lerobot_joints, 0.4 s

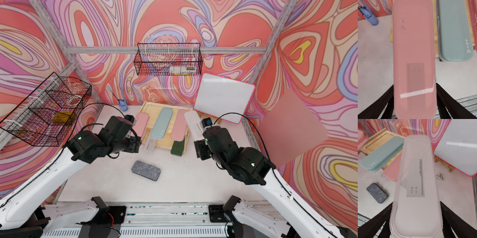R joints 42 58 72 -60 18 17, 233 -165 293, 71 21 -67, 30 -95 1, 69. L joints -39 71 79 -65 -16 -22, 261 152 256, 57 -12 -82, -21 -98 0, 69. Camera -50 -59 795, 63 0 -77, -1 -100 0
{"right_j1.pos": 41.7, "right_j2.pos": 58.3, "right_j3.pos": 72.4, "right_j4.pos": -59.8, "right_j5.pos": 18.3, "right_j6.pos": 16.9, "right_grip.pos": 74, "left_j1.pos": -39.3, "left_j2.pos": 71.5, "left_j3.pos": 79.4, "left_j4.pos": -65.3, "left_j5.pos": -15.5, "left_j6.pos": -21.9, "left_grip.pos": 74}

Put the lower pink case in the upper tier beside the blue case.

{"right_j1.pos": 41.7, "right_j2.pos": 58.3, "right_j3.pos": 72.4, "right_j4.pos": -59.8, "right_j5.pos": 18.3, "right_j6.pos": 16.9, "right_grip.pos": 31, "left_j1.pos": -32.5, "left_j2.pos": 85.7, "left_j3.pos": 93.6, "left_j4.pos": -69.2, "left_j5.pos": -8.6, "left_j6.pos": -15.7, "left_grip.pos": 30}
